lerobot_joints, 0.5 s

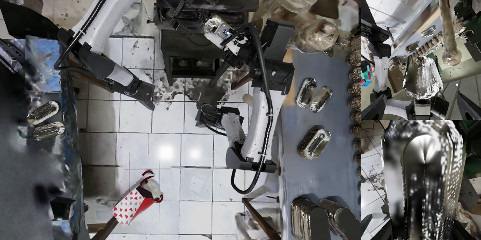R joints 13 54 70 -63 -23 -60, 219 -112 289, 53 52 -67, 85 -28 45, 67. L joints -21 83 97 -75 54 -94, 221 -4 350, -2 -86 -51, 85 -28 44, 92. Camera -122 -42 860, 7 0 -100, 34 -94 3
{"right_j1.pos": 13.0, "right_j2.pos": 54.1, "right_j3.pos": 69.6, "right_j4.pos": -62.6, "right_j5.pos": -22.8, "right_j6.pos": -59.6, "right_grip.pos": 72, "left_j1.pos": -21.1, "left_j2.pos": 82.6, "left_j3.pos": 97.2, "left_j4.pos": -75.5, "left_j5.pos": 54.5, "left_j6.pos": -94.1, "left_grip.pos": 100}

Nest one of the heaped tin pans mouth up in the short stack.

{"right_j1.pos": 13.0, "right_j2.pos": 54.1, "right_j3.pos": 69.6, "right_j4.pos": -62.6, "right_j5.pos": -22.8, "right_j6.pos": -59.6, "right_grip.pos": 28, "left_j1.pos": -24.1, "left_j2.pos": 82.2, "left_j3.pos": 93.4, "left_j4.pos": -68.7, "left_j5.pos": 55.1, "left_j6.pos": -97.8, "left_grip.pos": 100}
